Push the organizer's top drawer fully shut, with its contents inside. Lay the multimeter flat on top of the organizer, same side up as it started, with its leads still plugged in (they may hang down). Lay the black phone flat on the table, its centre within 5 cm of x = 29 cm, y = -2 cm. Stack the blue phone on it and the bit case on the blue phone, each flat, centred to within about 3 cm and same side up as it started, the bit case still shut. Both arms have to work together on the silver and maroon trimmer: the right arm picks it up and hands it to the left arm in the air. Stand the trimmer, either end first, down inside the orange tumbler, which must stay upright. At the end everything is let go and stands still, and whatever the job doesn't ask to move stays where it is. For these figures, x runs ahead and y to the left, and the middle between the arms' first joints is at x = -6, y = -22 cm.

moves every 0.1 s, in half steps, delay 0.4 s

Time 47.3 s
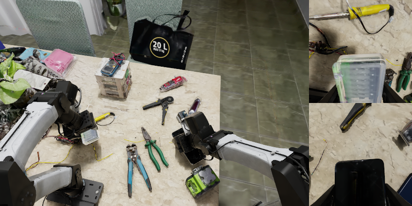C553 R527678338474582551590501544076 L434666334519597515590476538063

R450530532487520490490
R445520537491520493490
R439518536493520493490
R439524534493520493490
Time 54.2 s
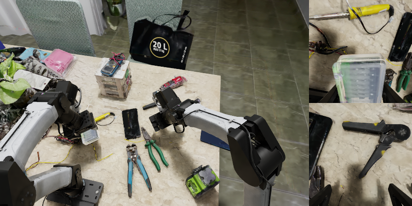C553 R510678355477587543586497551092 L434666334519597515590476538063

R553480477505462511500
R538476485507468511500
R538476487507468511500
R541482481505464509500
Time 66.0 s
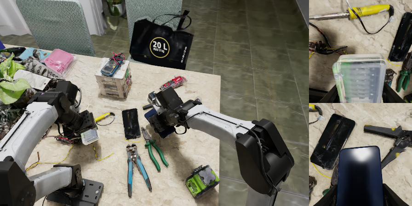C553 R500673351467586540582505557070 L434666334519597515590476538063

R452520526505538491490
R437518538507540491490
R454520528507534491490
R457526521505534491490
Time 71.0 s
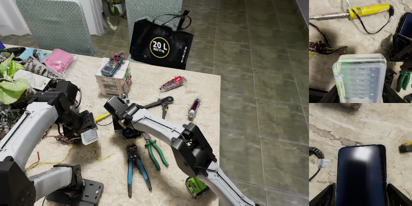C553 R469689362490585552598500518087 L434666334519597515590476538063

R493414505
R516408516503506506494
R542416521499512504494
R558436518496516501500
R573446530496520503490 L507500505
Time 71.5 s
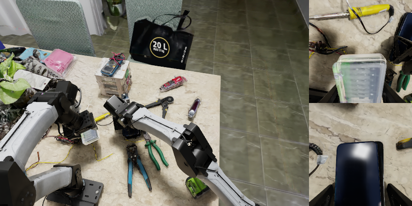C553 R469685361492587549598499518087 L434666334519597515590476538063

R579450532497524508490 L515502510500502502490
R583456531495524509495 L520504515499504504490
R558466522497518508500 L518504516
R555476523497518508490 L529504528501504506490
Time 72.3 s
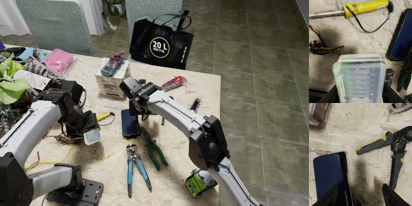C553 R489674367498590544600501502068 L436667335518598513591479536063

R563476526499520508492 L550502551505502511490
R577482526495522507500 L563508559502506512490
R556484521497518506500 L548504547503504508490
R561486524497518506500 L544504546503502508490
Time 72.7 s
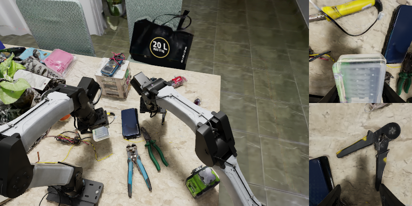C553 R500674369502592539600501493060 L444669340514598510593483532063

R564488522497518506500 L550504547503504510490
R574490524495520505500 L564510553500508514490
R552488517498516504500 L547510538501506510490
R560488522498518504500 L542514538501504510490
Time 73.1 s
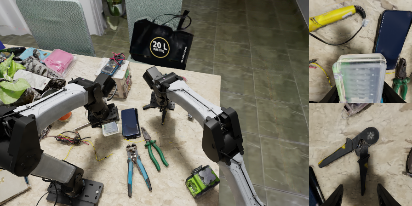C553 R512674373505594535599501483056 L453671347510599509595488527063

R564490522498520504500 L542516538500504512490
R573494528497522506500 L553522545498508514490
R553492525499518504500 L541520529498508512490
R559494528499518504500 L522528517499504508490
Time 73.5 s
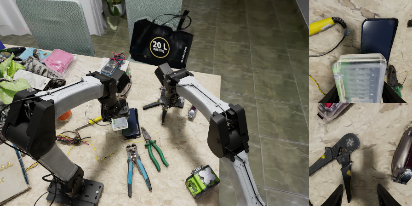C553 R523676375507595530597501475056 L462673354506599508597492523063

R557500529499518504500 L507534507501500506490
R557508528498518504500 L505542507501500506490
R551516525496516501500 L505548505499500506490
R548524522494514501500 L502542500497502506490
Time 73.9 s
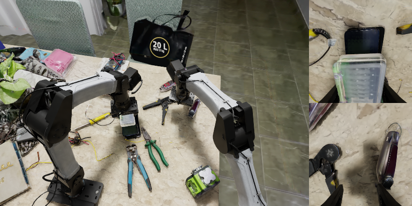C553 R534675378508596526594501465056 L469676359503600507598496519063

R538530519494512501500 L500534498497500506490
R528530514494510499500 L500526498
R523524513496508499500 L499522496
R518520514496508499500 L499522494497502506490
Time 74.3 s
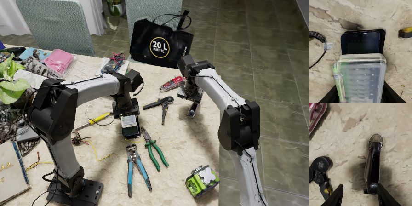C553 R542674381509597525591503458056 L469680360502600507598497519063

R518520514498508500500 L497522492497502506490
R520522515498508500500 L497524492497502506490
R521524513496508499500 L497524492497502508490
R517524512496506499500 L497522492497502508490
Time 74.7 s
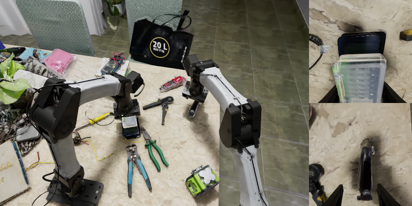C553 R546675382509597521590501455056 L470682361502600508598496519063

R511524511498506500500 L497520492497502506490
R505522507 L497518492497500506490
R503520508 L495516491497500506490
R503520508 L497514492497500506490
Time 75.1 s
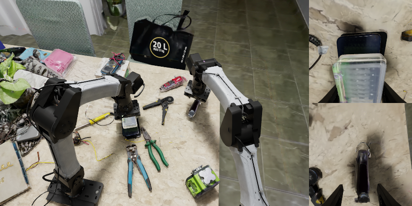C553 R549676383509597521588501453056 L470683361502600508598496519063

R503520508 L497514494497500506490
R503518508 L497510494
R503512508 L496504498
R501502508
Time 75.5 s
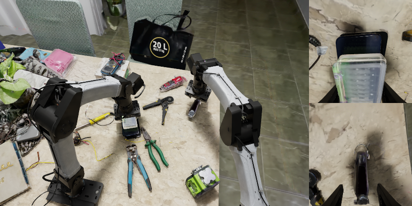C553 R549676383509598520588501453056 L470684360501600508598497519063

R501494508
R501494506
hold
hold
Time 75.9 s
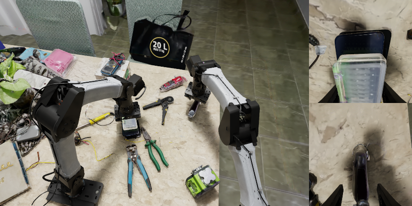C553 R550679383510598518588500452056 L470685360500600507598499519063

hold
R502512498 L498500500500500500517
R502524498 L498500500500500500517
R504540499 L498500500500500500516
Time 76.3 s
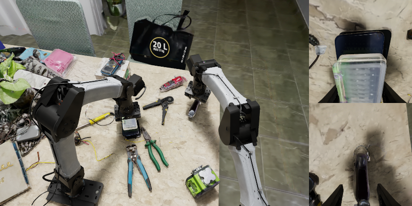C553 R549678384510598519587501451056 L470685360500600507598499519063

R504542499500502500500
R504534502
R503520504
R501512504504502501500
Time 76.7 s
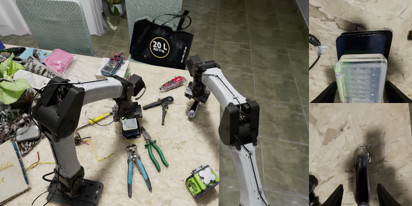C553 R550682383510598518587500451056 L469685360499600508598499519079

R499508504
R500512502
R502516498
R502520496500502498500 L504498499
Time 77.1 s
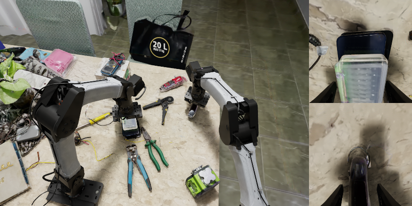C553 R550688383510598518587500451056 L469685360499600508598499519079

R502520496 L504498499
R502516496
R502512496
R503508494
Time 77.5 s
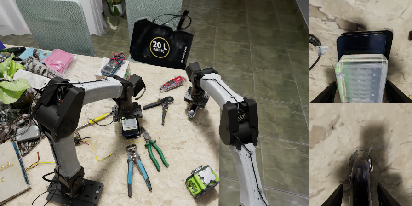C553 R550689384510598519587501450056 L469685360499600508598499519079

R503508494
R505508493
R505506493
R503504492
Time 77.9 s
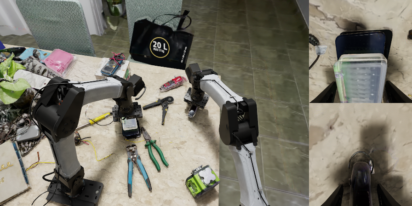C553 R550691384510598520586502450056 L470685360500600507598499519079

R502500496
R500496498
R502496498
R500496498500500500460
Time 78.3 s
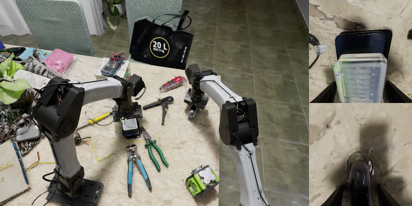C553 R550692383510598518586500450056 L470685360500600507598499519079

R500496498500500500460
R501496496498500500464
R501496496498500500469
R501496496498500500469
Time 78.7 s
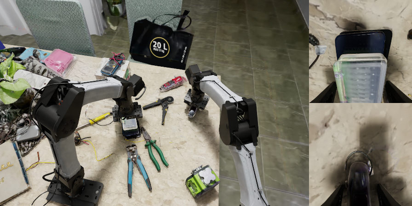C553 R550692384510598520586501450037 L470685360500600507598499519079

R501496496498500500469
R501496496 L500484502
R501496496 L500468502
R498484498 L500440498502504500500
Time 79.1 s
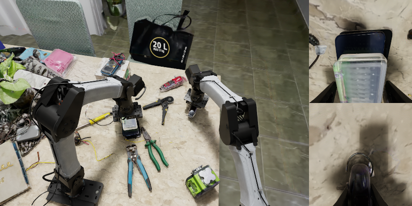C553 R550692384510597520586501449032 L470685360500600507598499519079

R498472500 L501416494504506499500
R498466500 L497414490504508499500
R490426503503502506490 L501412476510520499500
R482394502503504510490 L501420462516532500500
R460394485499510522490 L504426452520542501495
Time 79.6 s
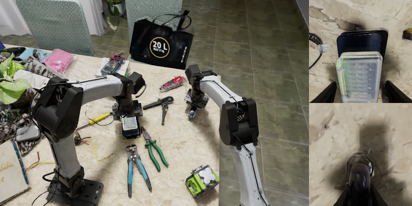C553 R551692382512598517586499449032 L470679360500600507598498519079

R440418462492516533490 L502430454524544501495
R448464451486514530490 L496456469518534504500
R437470443483516536490 L497466473517532506500
R424456446487518541490 L499466474519536507500
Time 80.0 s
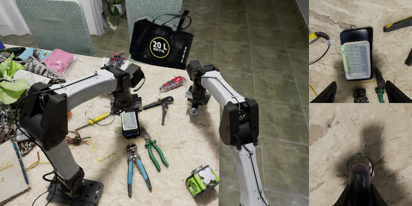C553 R550679383510598519585502447032 L472665357506599516600493507078

R431450459493514537490 L499474476515530506500
R425442458495516540490 L503464476520532503494
R419444453492518543490 L505462478522534503494
R430454463493514537490 L505472480520530505500
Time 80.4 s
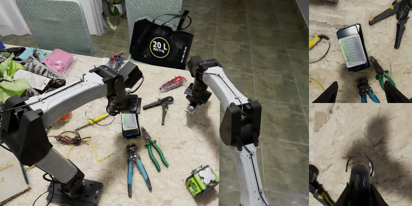C553 R545678375499600507579505439032 L473657351510597523599492489075

R422452464493516539490 L509468481522532503500
R417450459492518543490 L509468481524534503500
R428456464493514537490 L508478485520528503500
R422446464495516542490 L512472485522532501500
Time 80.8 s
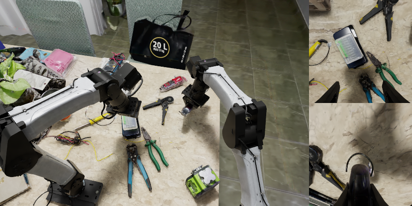C553 R537673367485599501572512432032 L475650347516594530596492472069

R416442467496518546490 L518470488524534499500
R427450470497516542490 L517476492522530501500
R419444469496516544490 L521472493525532497500
R413442469496518548490 L525472491527534497500
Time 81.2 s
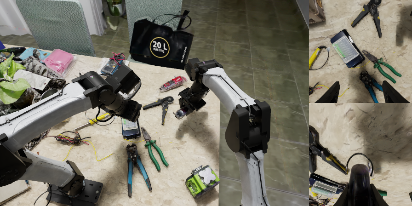C553 R530670360473596496565515425032 L476645343521591534591495458069

R425448474497514542490 L523476495525528497500
R419442469496516546490 L527474493527532495500
R413438469496518550490 L531472496529534496500
R425446472496514544490 L527478497525528495500
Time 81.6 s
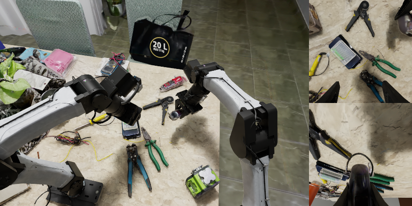C553 R523666353459591493554518418032 L479641339528588538582498443069

R422440476498514544490 L533474496527532493500
R424440480498514544490 L535474496529534494500
R437448486499510538490 L533478498525528493500
R450452496502504533490 L537476497527532491500
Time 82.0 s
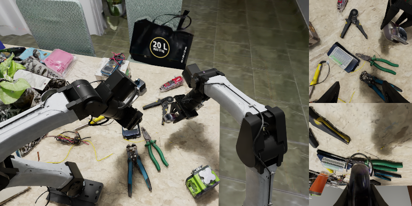C553 R515663345447584491544519412032 L482637336535584540572503431069

R461458507507500525490 L541476495529534492500
R471464508507498521490 L537478497525530491500
R473466505508496519490 L539476497523530491500
R475468503508496519490 L538478499521528491500
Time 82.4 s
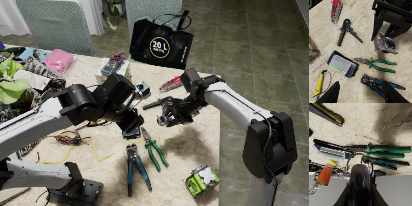C553 R509660342438578493535519408032 L484635334542580542562508422069

R478470501508496515490 L539482497521528491500
R484476498505496511490 L537484495519526490500
R490486499503498506490 L535484494518524488500
R496496499 L537482495518524488500
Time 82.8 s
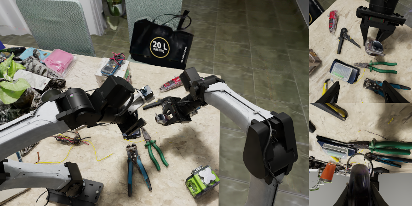C553 R507658343434575494533522408032 L487633332548576543551516415069

L537482495518524488500
L535482494516522488500
L529484498511516489500
L524484499509510489500
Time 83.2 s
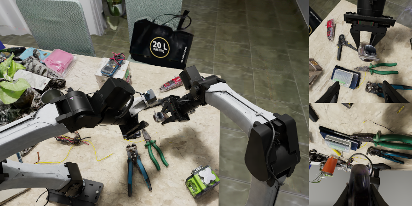C553 R505655342430572495533526409032 L490633331553573542542521411069

L522484501507508489500
L520486501507506489500
L518486502505506491500
L518488502505504491500
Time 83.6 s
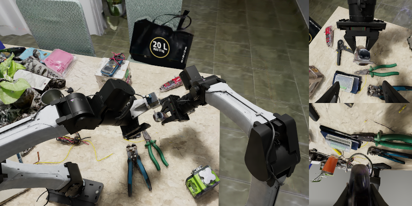C553 R505655342430572495533526409032 L492633330557571541536524410069

L516488502505504493500
L512492502503502494500
L506496501
hold
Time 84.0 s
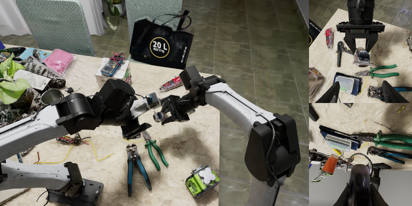C553 R505655342430572495533526409032 L493632330558570541535524409069

hold
hold
hold
L508510503
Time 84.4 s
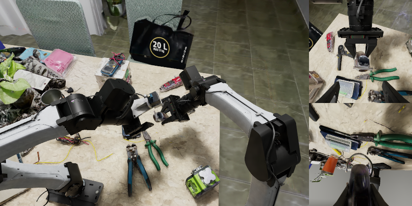C553 R505655342430572495533526409032 L495631331561568541534525409069

L517520508
L526530513
L530536518
L530534518
L526524517
L522516515
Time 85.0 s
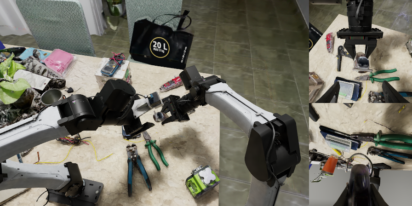C553 R505655342431572495533526409032 L496632331561568541534525409069

L521514513
L517516512
L517518512
L515520512
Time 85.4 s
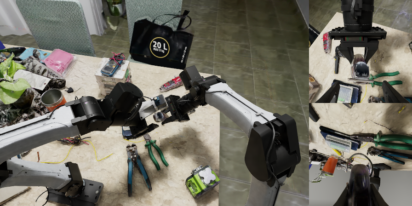C553 R505655342431572495533526409032 L499637333561568541534525409069

L513518512
L509514509
L507510507
L503508504
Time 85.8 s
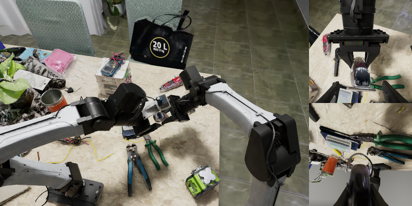C553 R505655342431572495533526409032 L502638334561567541534525409069

L503510504
L501510504500500502460
L501510504500500502460
L501510504500500502460
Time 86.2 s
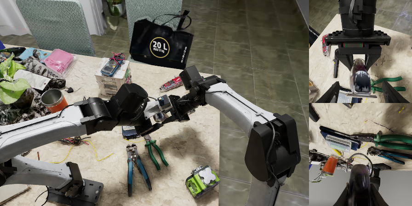C553 R505655342431572495533526409032 L503639335562567541534525409069

L502508502500500502467
L502506500500500502468
L500506502500500502468
R496498499 L498506502
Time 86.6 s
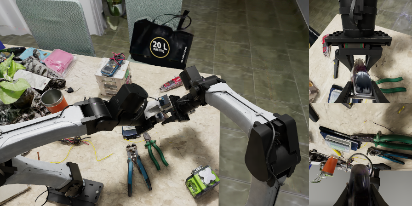C553 R506655342431572495533526409032 L503639335562567542534525409033

R496498499 L498504502
R496496499 L500504500
R496498499 L498504500
R496496499 L498504500
R496496499
R496496499
R496496499
R496496499
R496496499
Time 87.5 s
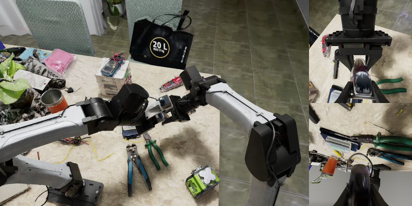C553 R506656343431573495533526409032 L503640335561567542534525409033

R496496499
R496496499
R496496499
R496496499
R496496499
R496496499
R496496499
R496496499
R496496499
R496496499
R496498499500498502539
R496498499500498502539
R506490501500498502532
R528498506501502494500 L506480503501498492490
R555486509501504490500 L495456509504494488490
R571470509501502490500 L480448514501490490490
R583462511504502488500 L453438518501486492490
R584462507504500488500 L434428524499480494490
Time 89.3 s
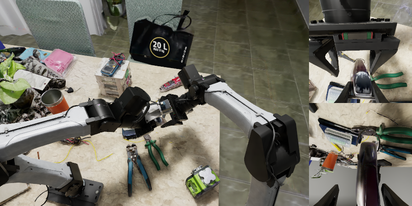C553 R503652342427568493534527410070 L502645334557572539531525408033

R571476497502498488500 L433430522499482494490
R558492491500496488500 L429438517496482498490
R550504490498496488500 L424448514494482501490
R545506494500498488500 L418450514494482503490
